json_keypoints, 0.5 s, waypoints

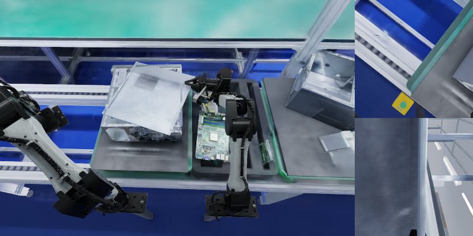R 529 -38 160, 12 99 0, 0 0 100, 2. L 190 433 308, 38 29 -88, 62 -79 1, 94. Camera -98 -25 858, 52 3 -85, 4 -100 -2
{"right": {"points": [515.4, -157.0, 160.0, 529.3, -37.7, 149.1, 529.3, -37.8, 171.0]}, "left": {"points": [144.0, 398.4, 412.9, 225.3, 388.0, 308.3, 155.1, 477.8, 307.0]}}

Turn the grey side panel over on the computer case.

{"right": {"points": [516.4, -155.9, 162.3, 533.3, -37.1, 152.2, 533.7, -37.1, 172.2]}, "left": {"points": [144.1, 398.4, 413.1, 225.4, 388.0, 308.5, 155.2, 477.8, 307.2]}}
